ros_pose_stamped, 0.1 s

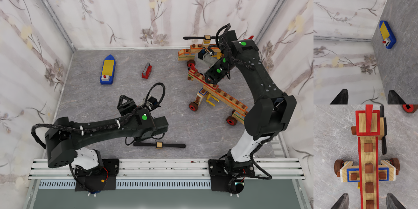R 371 -220 196, 21 20 -96, 73 -69 2, 49. L 229 159 230, 87 43 -25, -17 -22 -96, 49. Camera -127 9 879, 47 2 -88, 1 -100 -2
right_pose: {position: {x: 0.3706, y: -0.2195, z: 0.1960}, orientation: {x: -0.907, y: -0.393, z: -0.139, w: 0.050}}
right_gripper: {position: 0.0491}
left_pose: {position: {x: 0.2290, y: 0.1591, z: 0.2304}, orientation: {x: -0.697, y: 0.374, z: -0.352, w: 0.501}}
left_gripper: {position: 0.0493}

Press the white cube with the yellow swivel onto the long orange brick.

right_pose: {position: {x: 0.3666, y: -0.2253, z: 0.2046}, orientation: {x: -0.907, y: -0.394, z: -0.137, w: 0.051}}
right_gripper: {position: 0.0573}
left_pose: {position: {x: 0.2290, y: 0.1593, z: 0.2304}, orientation: {x: -0.696, y: 0.373, z: -0.352, w: 0.502}}
left_gripper: {position: 0.0492}
